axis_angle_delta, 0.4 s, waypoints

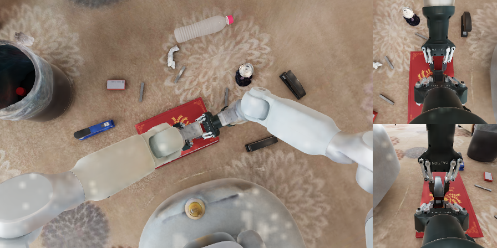R 364 -59 67, -6 71 -70, 100 8 0, 30. L 363 -49 94, 2 -25 -97, -100 -8 0, 28. Camera 333 -23 1120, 7 -3 -100, -31 -95 1

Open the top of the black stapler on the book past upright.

right position: 0.0 0.0 0.0; gripper: 0.0
left position: -0.2 2.1 3.9; rotation: -1.00 -0.03 -0.03 6.2; gripper: 2.5
